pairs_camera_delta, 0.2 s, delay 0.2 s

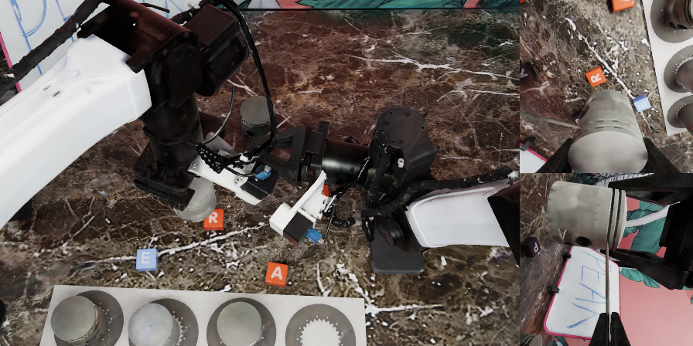R -4 -32 651, -97 -18 13, -6 -36 -93, 2. L -91 12 626, 0 49 87, -39 80 -45, 59. Camera 713, -2 -48 -88

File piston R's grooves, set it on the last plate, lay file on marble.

R: position x=+1 y=-1 z=+1 rotation rx=-1.4 ry=-0.2 rz=+0.3 grip=-2 | L: position x=+0 y=+0 z=+0 rotation rx=+0.1 ry=+0.0 rz=+0.0 grip=-40
